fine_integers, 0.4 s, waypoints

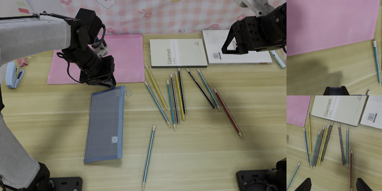R 278 -183 240, 34 25 -91, 26 -95 -16, 63. L 306 140 57, 1 -38 -93, -2 -93 38, 16. Camera -52 59 596, 50 -3 -87, -4 -100 1
27815,-18329,23977,-28587,-3295,-5496,6261,30644,13977,5724,27531,-251,252,1638

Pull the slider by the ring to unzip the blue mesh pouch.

27828,-12620,21905,-27744,-3994,-4852,5158,30948,14567,7631,25508,676,1182,0
